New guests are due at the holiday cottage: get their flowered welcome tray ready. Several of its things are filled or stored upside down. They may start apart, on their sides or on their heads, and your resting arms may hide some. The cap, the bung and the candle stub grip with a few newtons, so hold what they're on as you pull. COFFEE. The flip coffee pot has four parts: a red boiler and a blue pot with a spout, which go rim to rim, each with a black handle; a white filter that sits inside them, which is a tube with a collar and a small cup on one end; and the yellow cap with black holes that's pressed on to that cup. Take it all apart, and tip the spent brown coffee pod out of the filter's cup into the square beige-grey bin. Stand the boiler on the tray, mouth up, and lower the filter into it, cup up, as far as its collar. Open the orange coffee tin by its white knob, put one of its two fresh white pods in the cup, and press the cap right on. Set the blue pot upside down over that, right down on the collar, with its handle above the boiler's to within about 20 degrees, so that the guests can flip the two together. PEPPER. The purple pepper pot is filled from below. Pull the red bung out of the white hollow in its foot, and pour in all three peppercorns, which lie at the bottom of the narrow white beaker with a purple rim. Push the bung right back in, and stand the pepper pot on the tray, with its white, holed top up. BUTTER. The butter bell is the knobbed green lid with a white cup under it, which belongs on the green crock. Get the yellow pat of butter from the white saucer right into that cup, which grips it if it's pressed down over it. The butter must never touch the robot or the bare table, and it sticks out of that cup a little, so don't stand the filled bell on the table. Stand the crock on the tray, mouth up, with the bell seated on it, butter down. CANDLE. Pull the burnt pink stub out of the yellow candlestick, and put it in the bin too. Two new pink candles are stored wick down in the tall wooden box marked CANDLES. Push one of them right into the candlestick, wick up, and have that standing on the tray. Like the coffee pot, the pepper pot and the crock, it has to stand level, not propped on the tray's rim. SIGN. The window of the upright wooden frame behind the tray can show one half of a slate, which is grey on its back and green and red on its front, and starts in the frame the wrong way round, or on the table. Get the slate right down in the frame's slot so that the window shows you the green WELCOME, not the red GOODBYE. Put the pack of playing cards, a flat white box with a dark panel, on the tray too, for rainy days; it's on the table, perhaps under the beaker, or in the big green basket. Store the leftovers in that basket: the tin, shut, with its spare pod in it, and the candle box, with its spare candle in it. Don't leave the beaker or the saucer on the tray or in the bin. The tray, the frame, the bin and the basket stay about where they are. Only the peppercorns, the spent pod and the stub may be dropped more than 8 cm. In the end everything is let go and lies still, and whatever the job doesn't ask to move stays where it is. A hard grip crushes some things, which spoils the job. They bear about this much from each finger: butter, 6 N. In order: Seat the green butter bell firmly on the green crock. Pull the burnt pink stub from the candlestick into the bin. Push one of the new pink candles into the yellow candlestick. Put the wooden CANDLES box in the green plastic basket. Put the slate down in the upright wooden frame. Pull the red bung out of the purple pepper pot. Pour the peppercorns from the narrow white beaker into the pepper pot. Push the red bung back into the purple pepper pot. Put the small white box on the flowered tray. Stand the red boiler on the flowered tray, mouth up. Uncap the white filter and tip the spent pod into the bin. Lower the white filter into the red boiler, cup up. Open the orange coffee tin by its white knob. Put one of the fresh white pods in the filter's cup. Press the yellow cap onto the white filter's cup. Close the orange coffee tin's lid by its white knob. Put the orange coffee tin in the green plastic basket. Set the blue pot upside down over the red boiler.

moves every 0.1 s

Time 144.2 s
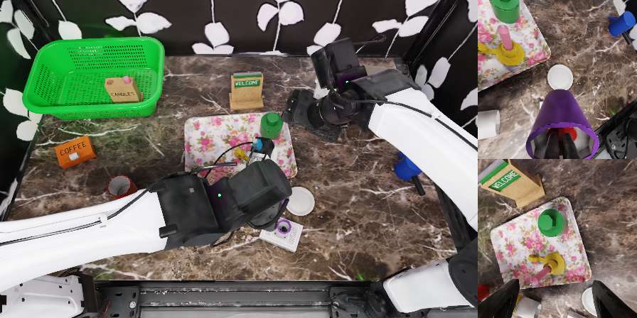C564 R536644343476589538590535475074 L517641298548578539586467461005

R499493460479506517500
R498492461479506517500
R498492461479506517500 L499501499
R498492461478506517500 L499502499
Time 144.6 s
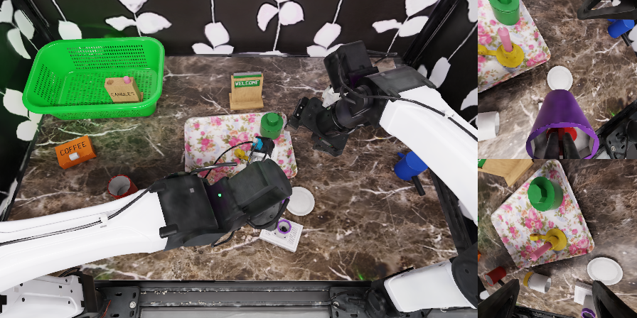C564 R536645334465591522582541461074 L517641298549578540586467461005

R497493460478506517500 L499501499
R497494460477506517500
R496495460477506517500
R496497458476506517500
